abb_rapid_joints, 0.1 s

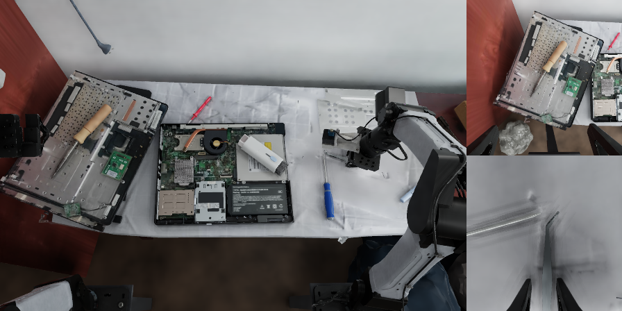R joints -9 111 73 -50 -9 -83, 349 -340 14, 4 15 -99, 96 -28 0, 28. L joints 14 77 98 -84 7 11, 275 360 304, 47 1 -88, 2 -100 0, 95. Camera 4 5 852, 39 -4 -92, -1 -100 4
T_ROB_R: MoveAbsJ [-9.2,111.3,72.5,-50.3,-9.1,-83.4], vmax, fine, tool0;
T_ROB_R: g_MoveTo 27.7;
T_ROB_L: MoveAbsJ [14.2,77.0,98.4,-84.1,6.5,11.4], vmax, fine, tool0;
T_ROB_L: g_MoveTo 94.6;

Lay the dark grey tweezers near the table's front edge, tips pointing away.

T_ROB_R: MoveAbsJ [-8.6,112.5,71.9,-49.1,-10.0,-83.8], vmax, fine, tool0;
T_ROB_R: g_MoveTo 21.0;
